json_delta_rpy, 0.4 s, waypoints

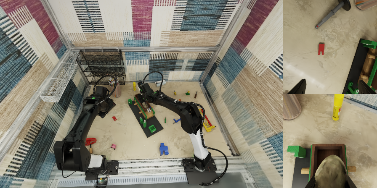R 474 42 128, 62 28 -73, 44 -90 3, 39. L 324 274 187, 39 -4 -92, 64 -70 30, 75. Camera -111 61 889, 62 -2 -78, -3 -100 0

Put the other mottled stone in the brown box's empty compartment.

{"right": {"position": {"x": 11.9, "y": 9.7, "z": 6.5}, "rotation": {"roll": 2.8, "pitch": -2.3, "yaw": 1.3}, "grip": 0.00}, "left": {"position": {"x": 0.1, "y": 0.1, "z": 0.0}}}
